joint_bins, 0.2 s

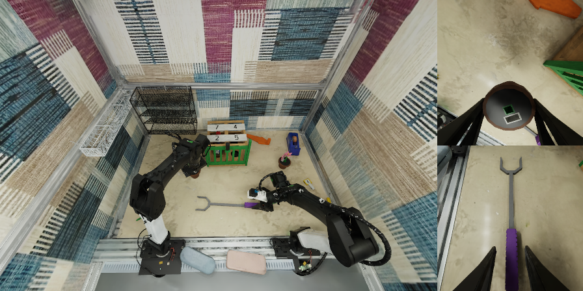R joints 17 72 31 -29 -40 -61, 186 -132 54, 4 69 -72, 100 -7 -2, 46. L joints -28 102 91 -73 -12 -64, 333 174 144, 18 15 -97, 61 -79 -1, 72. Camera -124 30 897, 64 1 -77, -1 -100 -2

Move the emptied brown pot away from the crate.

128 128 128 128 128 128 127 123 137 128 130 126 94 84
